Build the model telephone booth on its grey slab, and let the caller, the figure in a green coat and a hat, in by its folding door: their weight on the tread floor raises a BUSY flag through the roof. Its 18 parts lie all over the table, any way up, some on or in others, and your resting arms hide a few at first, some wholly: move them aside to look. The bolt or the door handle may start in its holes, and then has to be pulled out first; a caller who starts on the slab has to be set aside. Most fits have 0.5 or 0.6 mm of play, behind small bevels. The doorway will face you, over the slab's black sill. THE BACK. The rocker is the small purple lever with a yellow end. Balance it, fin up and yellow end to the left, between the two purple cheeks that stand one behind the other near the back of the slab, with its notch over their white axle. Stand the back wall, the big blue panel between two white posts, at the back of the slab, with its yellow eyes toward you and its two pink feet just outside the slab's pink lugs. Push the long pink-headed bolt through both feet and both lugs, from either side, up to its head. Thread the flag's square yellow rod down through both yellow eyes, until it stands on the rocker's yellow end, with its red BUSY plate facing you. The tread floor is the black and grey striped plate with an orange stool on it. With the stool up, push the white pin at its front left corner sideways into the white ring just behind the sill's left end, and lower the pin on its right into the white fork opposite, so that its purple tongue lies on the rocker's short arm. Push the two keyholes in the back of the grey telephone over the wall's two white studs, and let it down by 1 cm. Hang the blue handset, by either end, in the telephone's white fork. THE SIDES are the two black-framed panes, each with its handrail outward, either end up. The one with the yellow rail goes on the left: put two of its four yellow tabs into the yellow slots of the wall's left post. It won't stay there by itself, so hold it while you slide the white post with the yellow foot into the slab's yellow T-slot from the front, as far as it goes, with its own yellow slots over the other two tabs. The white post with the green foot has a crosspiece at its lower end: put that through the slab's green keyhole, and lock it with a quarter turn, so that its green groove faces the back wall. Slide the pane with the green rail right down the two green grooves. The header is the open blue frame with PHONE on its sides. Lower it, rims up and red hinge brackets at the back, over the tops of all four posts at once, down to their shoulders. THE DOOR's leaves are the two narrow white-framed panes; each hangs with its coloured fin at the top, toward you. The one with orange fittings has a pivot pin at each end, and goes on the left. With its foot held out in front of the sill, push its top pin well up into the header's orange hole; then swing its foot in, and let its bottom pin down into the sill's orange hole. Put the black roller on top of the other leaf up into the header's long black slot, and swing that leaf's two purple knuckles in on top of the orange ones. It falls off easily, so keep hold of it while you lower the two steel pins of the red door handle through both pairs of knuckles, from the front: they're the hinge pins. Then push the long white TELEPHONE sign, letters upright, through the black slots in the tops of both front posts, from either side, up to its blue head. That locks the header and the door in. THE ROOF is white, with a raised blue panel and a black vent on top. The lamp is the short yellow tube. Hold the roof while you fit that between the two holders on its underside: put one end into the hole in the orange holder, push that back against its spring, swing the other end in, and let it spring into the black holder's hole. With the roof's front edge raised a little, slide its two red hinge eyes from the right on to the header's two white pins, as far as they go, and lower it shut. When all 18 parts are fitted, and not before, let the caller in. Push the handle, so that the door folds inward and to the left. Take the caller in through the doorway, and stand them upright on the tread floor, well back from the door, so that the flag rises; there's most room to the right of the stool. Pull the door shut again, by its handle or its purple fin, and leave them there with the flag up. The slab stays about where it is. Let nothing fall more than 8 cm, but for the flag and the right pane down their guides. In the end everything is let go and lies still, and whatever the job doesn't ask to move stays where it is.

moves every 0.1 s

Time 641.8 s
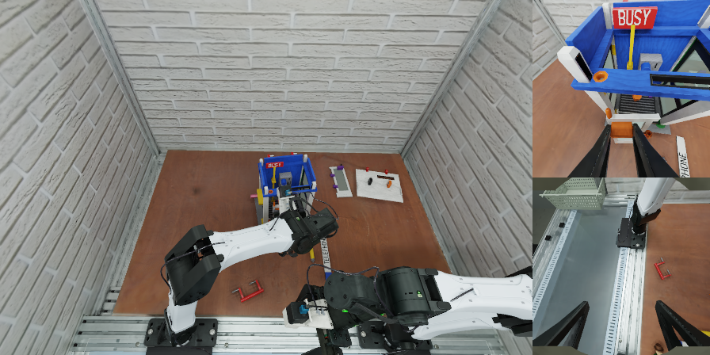C551 R523664279435574484486510599088 L514679363475554580596504527026

R497544497493520489500
R496533495493517492500
R490519488489518497500
R485509480484520501500
R490520482490519496500
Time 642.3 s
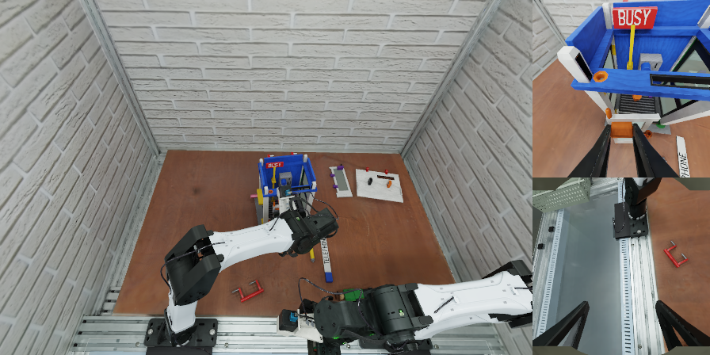C551 R522675272438577485503521598088 L514679363475554580596504527026

R496534492497519489500
R500534502501517488500
R507536512507514485500
R511535518512512483500
R514538524515513479500
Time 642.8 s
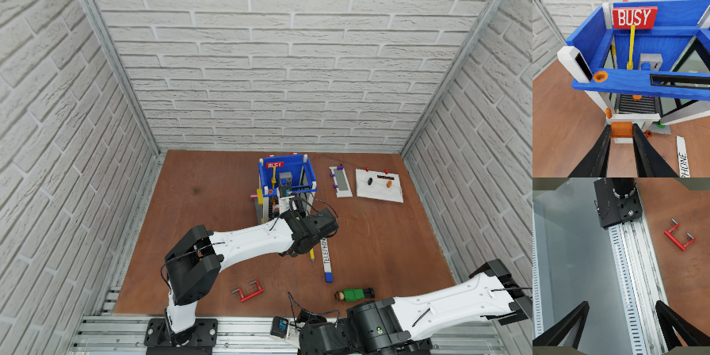C551 R522687272450586496521516597088 L514679363475554580596504527026

R517538527516515477500
R515530529516519480500
R512521530516522484500
R506515531515525488500
R503511532515527491500
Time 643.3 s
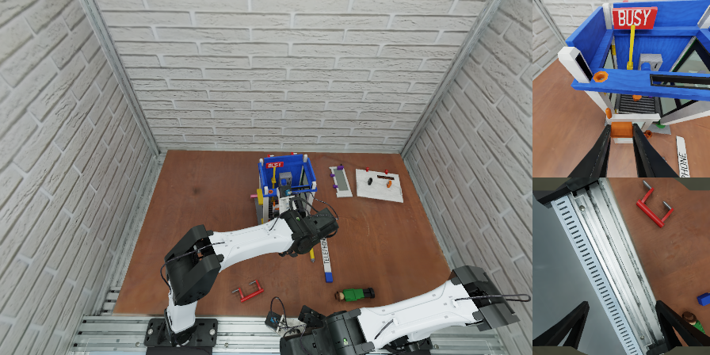C551 R524699279472594519541495591088 L514679363475554580596504527026

R497505534514528496500
R492500536514529500500
R488494541514528503500
R484491545514528504500
R484489548514527506500
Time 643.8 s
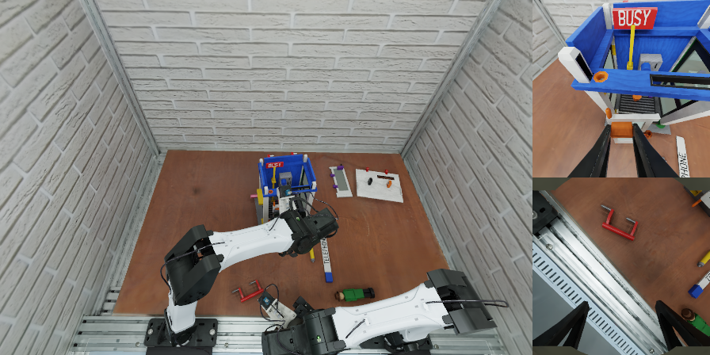C551 R517700290477590537567488573088 L514679363475554580596504527026

R484488549514526506500
R490492547516525505500
R493495544517524504500
R503504537520521499500
R511508532522518495500
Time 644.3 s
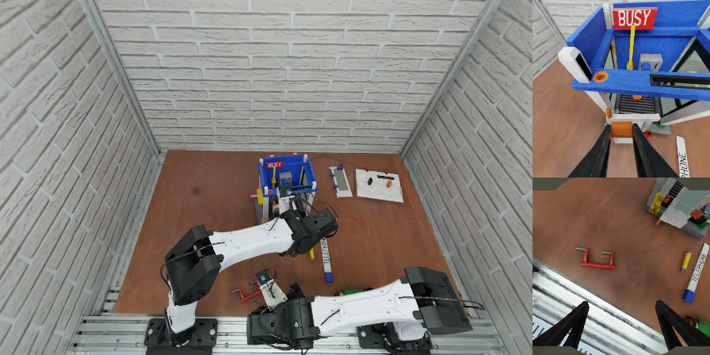C551 R512700303484582555585483551088 L514679363475554580596504527026

R515507528525513490500
R518503527528509486500
R514493529529504484500
R510484529529500483500
R504472532528498485500
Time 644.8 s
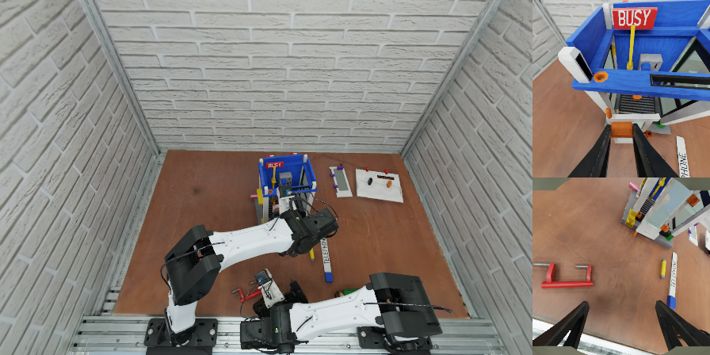C551 R514704311498567575585462537088 L514679363475554580596504527026

R500465534527498485500
R500462536526499487500
R501463537525501488500
R505472529520501489500
R506475525520502491500
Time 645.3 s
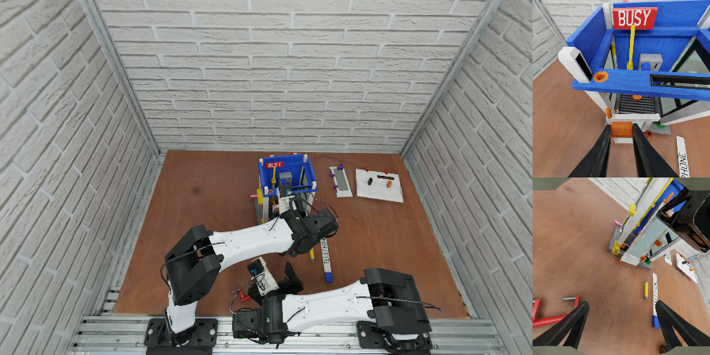C551 R511694321501549587583452527088 L514679363475554580596504527026

R506478523520503493500
R506480520519503494500
R507484520520504496500
R508486518522504497500
R507489514519503497500
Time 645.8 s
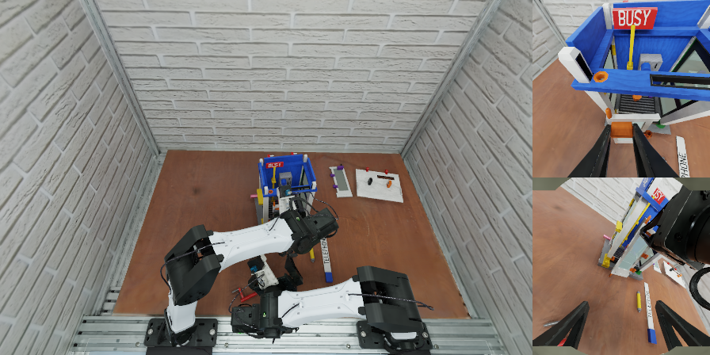C551 R512690327504534594584449515088 L514679363475554580596504527026

R506494510518501494500
R504496506517499493500
R503497504515498491500
R503500501512497490500
R503500500509497490500
